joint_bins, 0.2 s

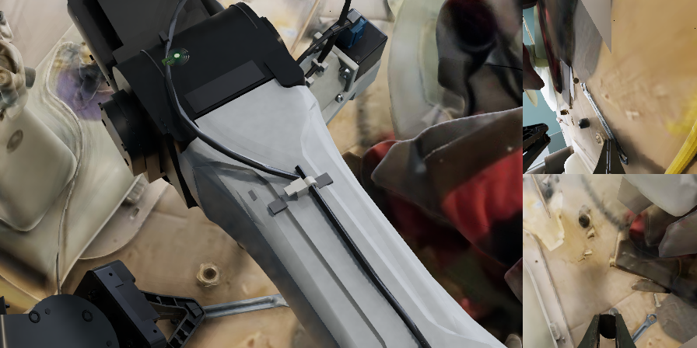R joints 53 137 121 -68 16 74, 330 53 58, 27 -9 -96, -36 -93 -2, 15. L joints -53 94 18 36 -18 73, 241 71 13, 68 -41 -61, -55 26 -79, 0. Camera 62 -56 808, 34 14 -93, 39 -92 0

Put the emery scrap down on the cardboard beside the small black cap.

127 127 121 137 128 122 33 127 129 126 137 124 126 0
